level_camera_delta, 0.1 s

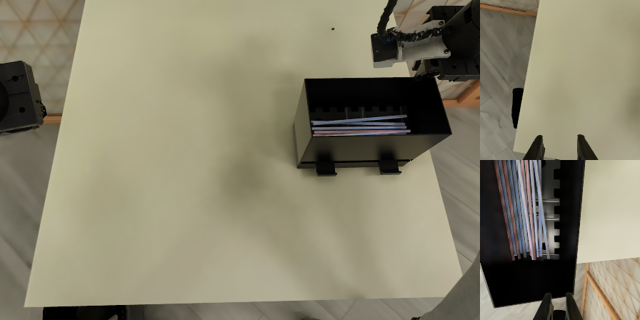R 291 427 330, -4 98 19, -5 -19 98, 13. L -255 366 212, -8 92 39, 97 -1 22, 30. Camera 654, 2 92 38, 100 -2 0

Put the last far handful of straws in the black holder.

R502494499500502498501 L500500500500500500501
